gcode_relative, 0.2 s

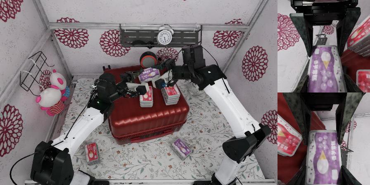R 397 -9 388, 44 77 -46, 38 30 87, 60. L 382 48 375, 60 -80 1, -37 -29 -88, 59. Camera -121 77 879, 64 -2 -77, -1 -100 1

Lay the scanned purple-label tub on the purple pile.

T1 G91 G1 X-0.1 Y0.7 Z0.3 A0.0 B0.0 C0.0 S50.4
T2 G91 G1 X0.0 Y0.0 Z0.0 A0.0 B0.0 C0.0 S79.7
